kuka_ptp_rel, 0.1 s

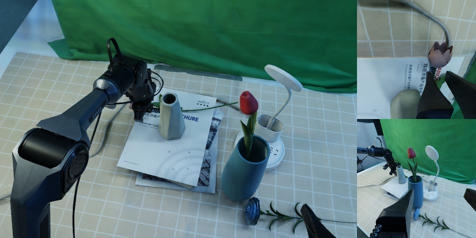R joints 30 30 -31 -7 20 8, 213 -187 298, 86 44 -25, 45 -89 -2, 99. L joints -13 123 -104 3 56 -104, 499 215 73, 29 -4 -96, 96 6 28, 30. Camera 17 29 771, 54 11 -84, 20 -98 0

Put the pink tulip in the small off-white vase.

R: GRIP(99.4)
L: PTP_REL {A1 0.05, A2 0.24, A3 0.13, A4 -0.01, A5 -0.38, A6 0.05}
L: GRIP(30.2)
